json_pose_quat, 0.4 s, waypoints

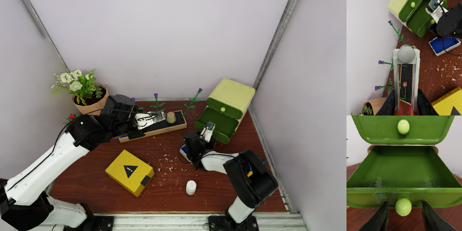R 383 -243 119, 77 -54 -34, -56 -83 2, 48. L 299 41 351, 65 -44 -62, -76 -27 -60, 30. Camera -113 -69 877, 64 2 -77, 0 -100 -2
{"right": {"position": [0.383, -0.243, 0.119], "rotation": [0.177, 0.783, -0.237, 0.548], "gripper": 0.048}, "left": {"position": [0.299, 0.041, 0.351], "rotation": [0.058, -0.668, 0.603, -0.432], "gripper": 0.030}}

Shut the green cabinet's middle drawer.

{"right": {"position": [0.429, -0.270, 0.121], "rotation": [0.177, 0.776, -0.232, 0.559], "gripper": 0.046}, "left": {"position": [0.288, 0.022, 0.329], "rotation": [0.099, -0.607, 0.700, -0.364], "gripper": 0.000}}
